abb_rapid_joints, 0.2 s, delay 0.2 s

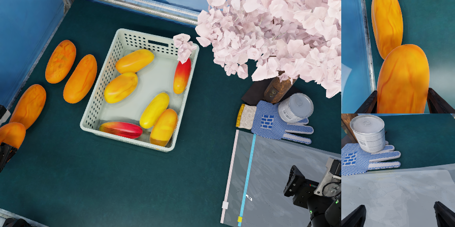R joints -1 86 26 24 -2 0, 371 -309 59, 81 1 -59, 1 -100 -1, 92. L joints 46 65 44 -47 9 51, 189 465 106, 37 15 -92, -7 -98 -19, 66. Camera 161 6 762, 35 11 -93, 31 -95 0
T_ROB_R: MoveAbsJ [-1.1,85.6,25.6,24.5,-2.2,-0.2], vmax, fine, tool0;
T_ROB_R: g_MoveTo 91.7;
T_ROB_L: MoveAbsJ [46.4,65.4,43.7,-47.4,9.5,50.9], vmax, fine, tool0;
T_ROB_L: g_MoveTo 65.5;

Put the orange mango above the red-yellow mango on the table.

T_ROB_R: g_MoveTo 91.8;
T_ROB_L: MoveAbsJ [57.4,68.6,36.7,-37.8,12.3,59.2], vmax, fine, tool0;
T_ROB_L: g_MoveTo 25.4;
